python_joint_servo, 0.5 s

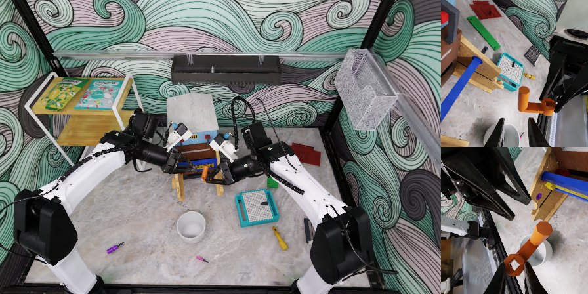R joints 24 93 81 -47 -52 0, 289 -33 250, -2 85 -53, 62 -40 -67, 19. L joints -21 100 88 -47 52 9, 332 30 251, 2 -85 -53, -73 -38 57, 26. Camera -124 -68 885, 65 1 -76, 1 -100 0
right.servo_j([0.415, 1.628, 1.406, -0.827, -0.912, 0.000])
right.gripper.move(0.019)
left.servo_j([-0.358, 1.741, 1.541, -0.822, 0.902, 0.153])
left.gripper.move(0.026)

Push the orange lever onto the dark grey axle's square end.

right.gripper.move(0.000)
left.servo_j([-0.346, 1.717, 1.534, -0.833, 0.940, 0.178])
